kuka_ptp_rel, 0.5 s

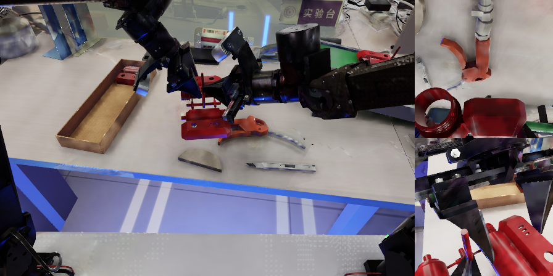R joints 34 81 41 18 -29 -13, 288 0 167, 37 87 -33, 92 -39 1, 4. L joints -27 108 94 -55 27 -128, 347 30 138, 3 -54 -84, 99 10 -3, 68. Camera -143 -15 491, 69 3 -73, 2 -100 -2

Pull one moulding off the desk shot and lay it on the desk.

R: PTP_REL {A1 -0.04, A2 0.08, A3 -0.08, A4 0.32, A5 -0.59, A6 -0.13}
R: GRIP(0.0)
L: PTP_REL {A1 -1.29, A2 22.30, A3 22.55, A4 1.94, A5 -4.04, A6 -11.49}
L: GRIP(27.4)
